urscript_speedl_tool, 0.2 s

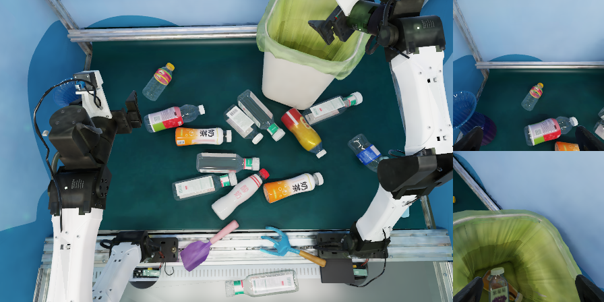R 235 516 529, -48 48 73, 63 -38 67, 90. L -263 546 309, -4 36 93, 100 0 4, 89. Camera 878, -1 95 31, 100 1 0

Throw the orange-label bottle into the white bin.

speedl(in_tool([0.023, -0.081, -0.104, 0.18, -0.11, -0.14]), a=5) # right
rq_move(0) # right
speedl(in_tool([0.000, 0.000, 0.000, 0.00, 0.00, 0.00]), a=5) # left
rq_move(1) # left
